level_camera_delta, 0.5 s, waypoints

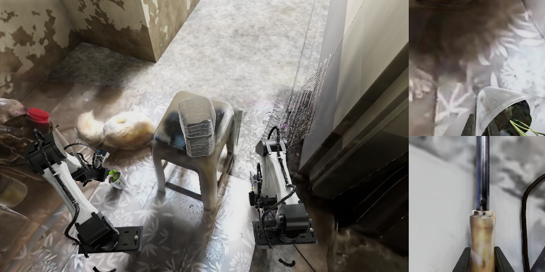R 247 1200 364, -4 91 41, 100 0 10, 24. L -504 1102 460, 25 87 42, 95 -13 -30, 11. Camera 1219, -1 85 52, 100 1 0

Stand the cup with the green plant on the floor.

R500499501501500500476 L504501499500500496489
